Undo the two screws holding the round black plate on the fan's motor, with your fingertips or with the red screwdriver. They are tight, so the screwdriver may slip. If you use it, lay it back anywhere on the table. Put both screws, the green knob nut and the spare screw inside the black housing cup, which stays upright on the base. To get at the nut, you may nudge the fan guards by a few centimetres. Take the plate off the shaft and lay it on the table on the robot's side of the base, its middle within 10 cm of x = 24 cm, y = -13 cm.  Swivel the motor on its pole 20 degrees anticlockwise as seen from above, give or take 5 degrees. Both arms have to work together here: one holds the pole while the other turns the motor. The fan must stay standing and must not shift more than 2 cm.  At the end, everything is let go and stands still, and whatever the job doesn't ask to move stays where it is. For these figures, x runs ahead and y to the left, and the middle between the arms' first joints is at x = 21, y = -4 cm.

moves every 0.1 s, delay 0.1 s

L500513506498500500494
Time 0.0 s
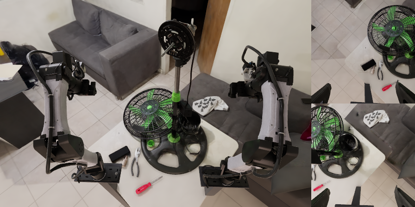C550 R593643380500588548600501497092 L414643387500588548600500500091

L500527512496499499494
L500538517494499499489
L501541517493499499491
L501541517493499500500
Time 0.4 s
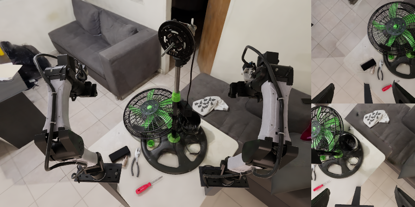C550 R593643380500588548600501497092 L414655392501590543600499500078

L501530512495498500500
L501530512496498500492
L501532514496498500492
L501539515495498500500
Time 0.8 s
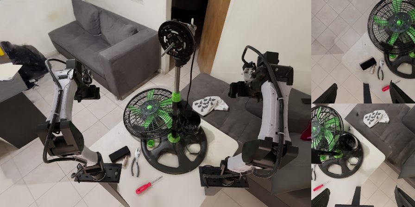C550 R593643380500588548600501497092 L414665397501592538600499502070

L501533511495499500500
L501532510495499500492
L502533512497499500492
L502540514496498500500
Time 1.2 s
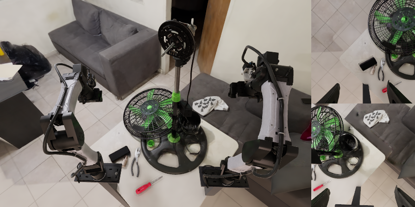C550 R593643380500588548600501497092 L414675400501594535600498502063

L502534509495498500500
L502533509495498501491
L502534511497498501491
L503541512496498501500
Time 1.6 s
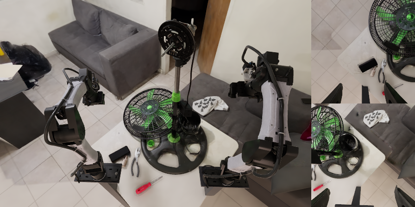C550 R593643380500588548600501497092 L415687404500595531600498504054

L502534506495499500500
L502534506495499500492
L502535509497499501492
L503542510496498501500
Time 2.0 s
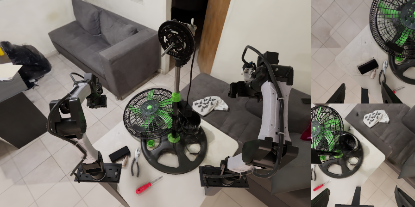C550 R593643380500588548600501497092 L415698408500596528600498505047

L503536505496498500500
L502535505496498500490
L502536508497498501490
L503542508497498501495
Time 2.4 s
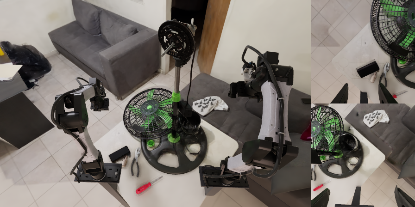C550 R593643380500588548600501497092 L415710411500597525600498506037

L503536503496499501500
L503535502496499501492
L502536506498498501492
L503543506497498501500
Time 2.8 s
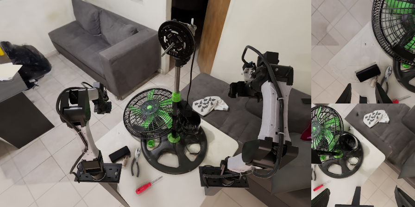C550 R593643380500588548600501497092 L416722413500597523600498507029

L503537501496498500500
L503536501497499501500
L503537504499499501500
L504544504498499501500
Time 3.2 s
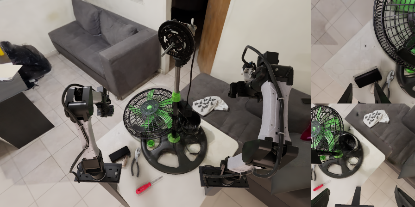C550 R593643380500588548600501497092 L416736416500598521600499509029

L504537499496498501500
L503536500497498501500
L503535506
L503541508500498501500
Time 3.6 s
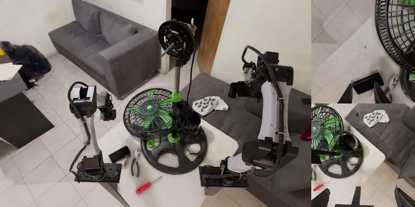C550 R593643380500588548600501497092 L417747415499598519599499510029

L503533505
L503531509
L502531514
L503538514502498501500
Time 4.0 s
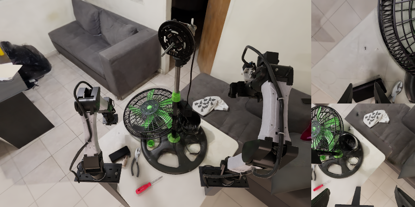C550 R593643380500588548600501497092 L418759416499598517599499511029

L503532508
L503532508
L502532512503499502500
L502534512503499502500
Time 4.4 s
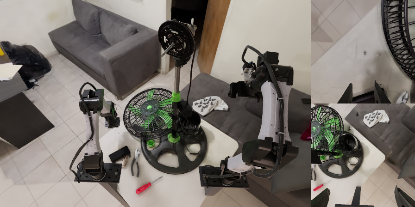C550 R593643380500588548600501497092 L418771417499598517599499513029

L503532506
L502520506
L502515509
L501513511503499501500
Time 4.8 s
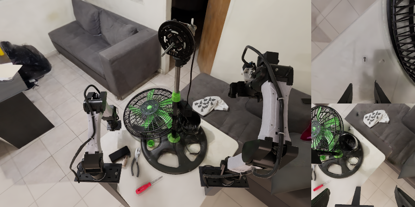C550 R593643380500588548600501497092 L419780416499599516599499513029

L501515510503499501500
L501515505
L501513505
L502511507
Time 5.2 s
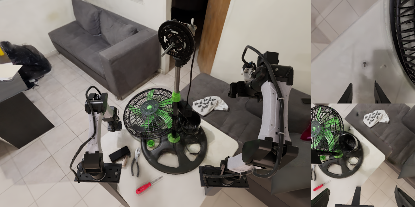C550 R593643380500588548600501497092 L419785416499599517599499514029

L501510508
L502510507
L502509507
L502507506
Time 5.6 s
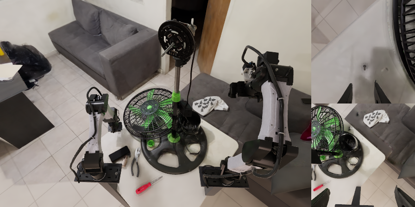C550 R593643380500588548600501497092 L419788417499599517599499514029

L501504507
L501502507
L501502507
L501502507
L501502507
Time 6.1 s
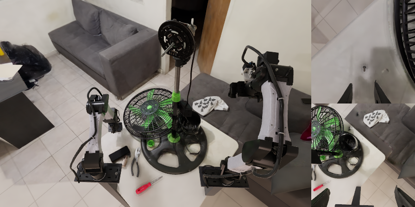C550 R593643380500588548600501497092 L419788418498598518599499514029

L501501504
L501501502
hold
hold
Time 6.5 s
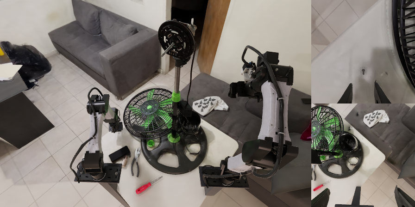C550 R593643380500588548600501497092 L419788418498598518599500514029

hold
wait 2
L499506502
L499511503
L499515502
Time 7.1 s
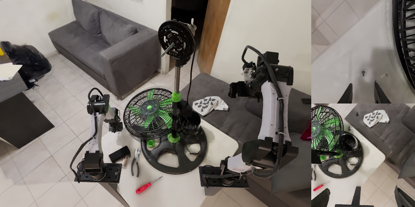C550 R593643380500588548600501497092 L419790419497598519599500514029

L499515500
L499512501
L499510502
L499506502
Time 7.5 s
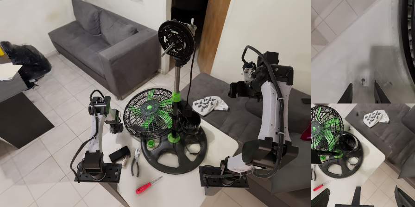C550 R593643380500588548600501497092 L419795420497598518599500514029

L499506500
L499507498
L499508497
L499506496
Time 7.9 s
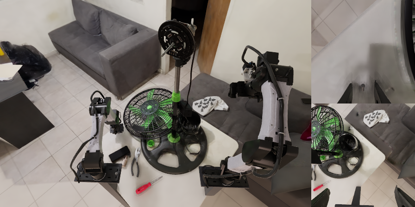C550 R593643380500588548600501497092 L419797420497598519599500514029

L499503498
L499503497
L499503497
L499503497
L499503497
L499503497
L499503497
L499503497
L499503497
L500503496
L500502496
L500503496
L500503496
L501502496
L501502496
L501502496499500500495
L500502496499500500495
L500502496499499500495
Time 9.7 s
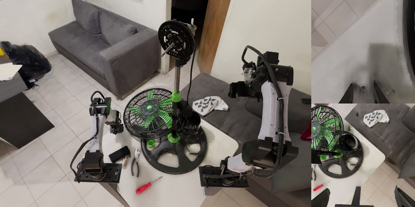C550 R593643380500588548600501497092 L419797420497598520599500514024

L500502495499500500495
L500502495499500500495
L501502494499500499495
L501502494499500499495
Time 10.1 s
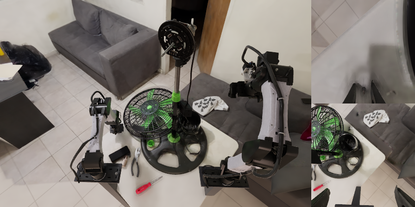C550 R593643380500588548600501497092 L418797421496598520599501514018

L501502494498500499495
L502502493498500499495
L502502494498500499495
L502502494498500499495
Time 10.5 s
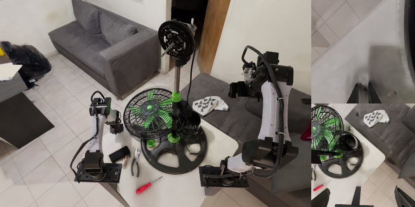C550 R593643380500588548600501497092 L418797421495598520599502514010

L503502494498500498495
L504502494498500498495
L504502494
L504502494
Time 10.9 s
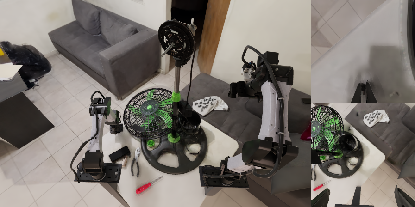C550 R593643380500588548600501497092 L417797421494598520599503515005

L504502494
L504502494499500498508
L504502494
L504502494
L504502494498500498500
L504502494498500498500
L504502494
L504502494
L504502494
L504502494
L504502494
L504502494
L504502494
L504502494
L505488493
L505474491
L515458487499507498500
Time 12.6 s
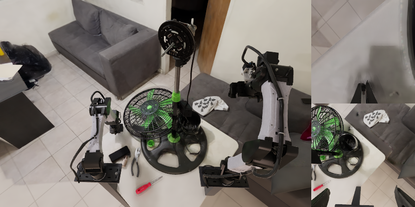C550 R593643380500588548600501497092 L418797413495599515599503514005

L524443494502513499500
L533439508506519499500
L538444515509523499500
L530459513507519499500
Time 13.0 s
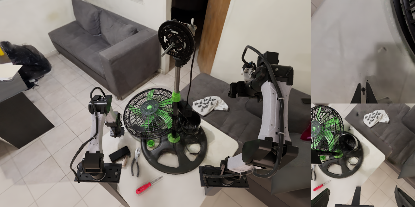C550 R593643380500588548600501497092 L427786406498599512600502498005

L529466504506520499500
L531465502506521499500
L528465508507518498500
L533464511509520498500
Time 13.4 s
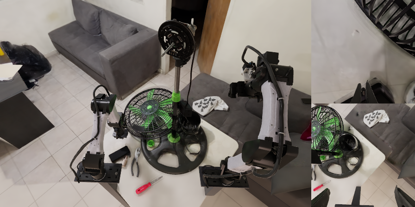C550 R593643380500588548600501497092 L434782399501600510598501479005

L535465508509522497500
L531468507507519498500
L534470506507520497500
L536470505507521497500
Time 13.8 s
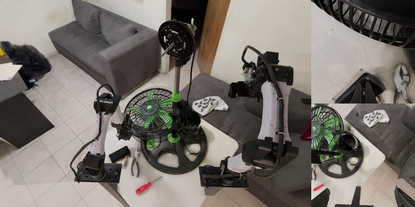C550 R593643380500588548600501497092 L442778394504600509592500461005

L532471507507518497500
L536472508507520497500
L539473505507521497500
L534475507507518497500
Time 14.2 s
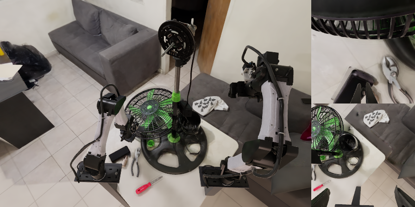C550 R593643380500588548600501497092 L451776390506599508582500443005

L538476504506519496500
L541477503505521496500
L536477506505517496500
L540479505505519496500
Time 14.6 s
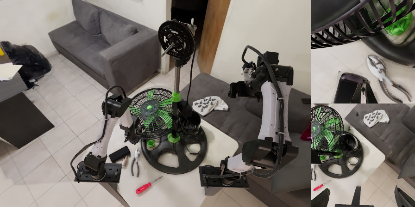C550 R593643380500588548600501497092 L460775385508600506571499429005

L544480505505520496500
L540479509506518496500
L545481509506519495500
L547483507505520496500
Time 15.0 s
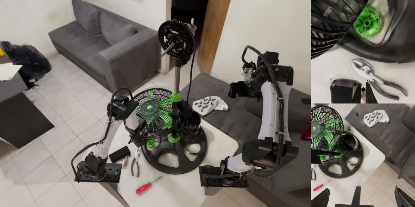C550 R593643380500588548600501497092 L469775382508600504556499417005

L543484508505517496500
L545488504504519496500
L544492499502520497500
L539494499502518497500
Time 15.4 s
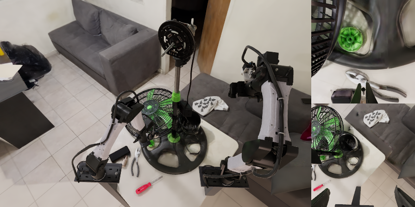C550 R593643380500588548600501497092 L479774381509599504542499409005

L541497496501519497500
L542500493501520498500
L538498496501518498500
L541499494501520497500
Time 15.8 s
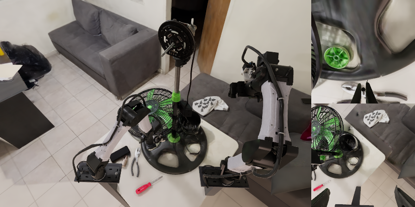C550 R593643380500588548600501497092 L489777377509600501524499403005

L543500493501521497500
L538499495501518497500
L540500491501520497500
L543501491501521497500
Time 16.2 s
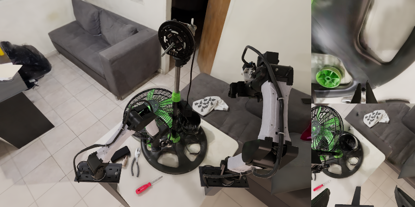C550 R593643380500588548600501497092 L499781373508600498503498400005

L538500494501518497500
L540501492501519496500
L541503491501520496500
L537502493501518496500
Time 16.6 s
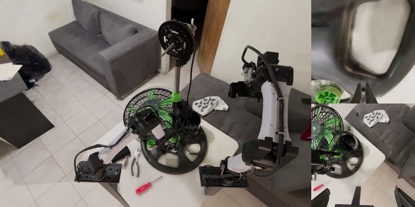C550 R593643380500588548600501497092 L507784370507600497487498401005

L531506493501515496500
L525509497501511496500
L522511499501509496500
L519507498500507497500
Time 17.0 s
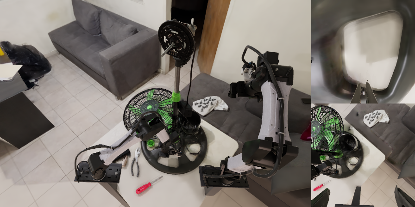C550 R593643380500588548600501497092 L511792367507600496475497403005

L518503500500506496500
L518499502501504496500
L516499503501503496500
L516499503501503496500
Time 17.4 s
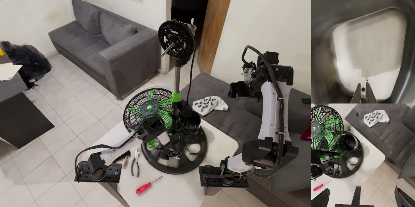C550 R593643380500588548600501497092 L511795366506600495473497404005

L517499503501503496500
L518498504501502495500
L518497504501502495500
L518495504501502495500
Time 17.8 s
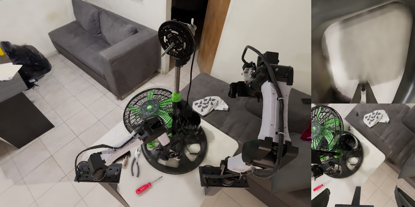C550 R593643380500588548600501497092 L512797366506600495473497404005

L517495504501502496500
L515495503501502496500
L514495502501502496500
L512495501500502497500
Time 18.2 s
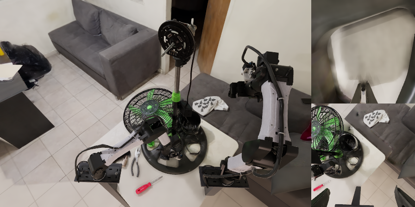C550 R593643380500588548600501497092 L513797367507600495473497404005

L512495501500502497500
L512495501500502497500
L509495500500502497500
L507495501
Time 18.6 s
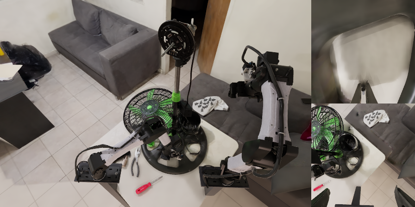C550 R593643380500588548600501497092 L515797367508600495471498404005

L504496502
L503496502
L503496502
L503496502
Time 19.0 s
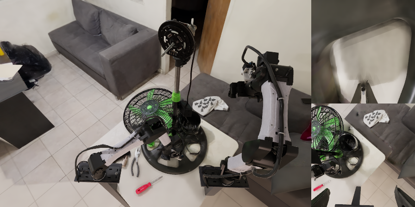C550 R593643380500588548600501497092 L515797367509599495470498404005

L503496503
L502496502
L503496502
L502496502
L502496502
L502496502
L502497502
L502497502
L502497502
L502497502
L501497502
L501497501
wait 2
L498501499
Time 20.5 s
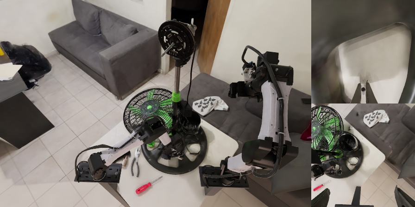C550 R593643380500588548600501497092 L516796367510599496470499404005

L498501499
L498501499
L498501500
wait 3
L500501500500500500515
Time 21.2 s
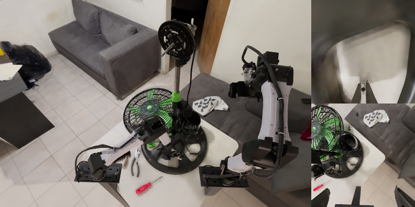C550 R593643380500588548600501497092 L516796367510599495470498404008

L500501500500500500515
L500501500500500500508
hold
hold
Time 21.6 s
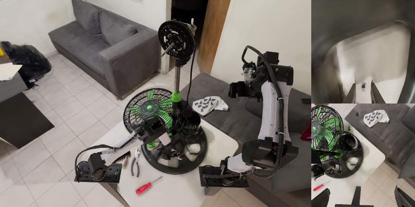C550 R593643380500588547600501497091 L515796367510599495470498404019

hold
R494509498499497499495 L499487500
R488519495497494499495 L499472501
R484524492497491498489 L500459503501500500500
R483521489499490497491 L504451506503501499500
R483519488500489497500 L502452506503502499500
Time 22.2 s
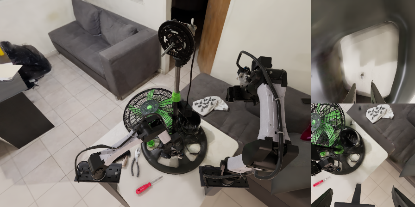C550 R589651378497590543600501504080 L516786367511599496470499404019

R487512491500492497500 L497468503503502501500
R486515492500492497493 L494471505504503501500
R485519491500491497493 L491469506506504502500
R483524487499489497500 L492461509507505502500
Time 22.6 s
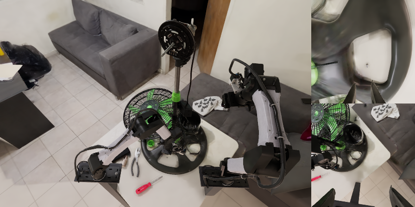C550 R584658376494591541599501512073 L516774368512599498468502405019

R487516490500491497500 L496468511507503501500
R487516491500491497493 L497467513508503500500
R486519491501491497493 L491467511508503501500
R484524489500489497500 L489462512508504502500
